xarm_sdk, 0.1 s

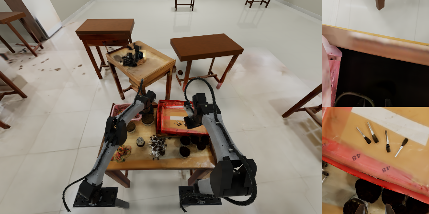R 321 -237 186, 34 12 -93, 31 -95 -1, 22. L 538 41 25, 40 10 -91, 19 -98 -3, 22. Camera -81 -69 816, 65 -1 -76, -1 -100 0
right.set_servo_cartesian([320.6, -237.1, 185.6, -179.5, -20.9, 17.8])
right.set_gripper_position(202)
left.set_servo_cartesian([538.3, 40.7, 25.2, -178.4, -24.1, 10.2])
left.set_gripper_position(199)

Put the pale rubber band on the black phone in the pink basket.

left.set_servo_cartesian([535.8, 40.6, 22.0, -177.5, -23.3, 9.8])
left.set_gripper_position(195)
